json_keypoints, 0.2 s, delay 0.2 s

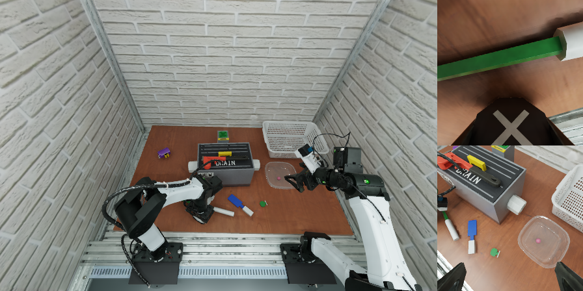R 227 -237 288, 58 46 -67, 62 -78 0, 96. L 137 145 35, -15 7 -99, -49 -87 1, 66. Camera -140 71 865, 65 -1 -76, 0 -100 2
{"right": {"points": [157.2, -291.5, 368.2, 191.4, -191.2, 287.5, 263.2, -282.0, 288.0]}, "left": {"points": [155.3, 136.7, 153.3, 115.7, 107.9, 35.6, 158.0, 182.6, 34.4]}}

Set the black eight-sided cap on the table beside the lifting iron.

{"right": {"points": [157.1, -291.3, 368.3, 191.3, -190.9, 287.7, 263.1, -281.7, 288.2]}, "left": {"points": [155.2, 136.5, 152.8, 110.9, 99.5, 35.2, 162.8, 190.7, 33.8]}}
